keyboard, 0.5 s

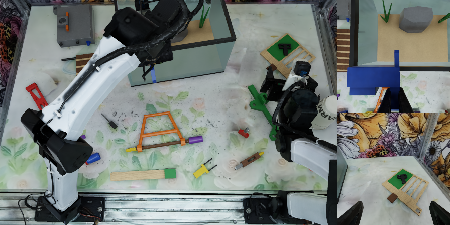R 339 713 384, 18 23 96, 98 -3 -18, 94. L -59 607 389, -8 88 46, 98 -1 18, 12. Camera 844, -1 94 34, 100 2 0

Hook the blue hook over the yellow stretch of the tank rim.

L> f17 w3 x12
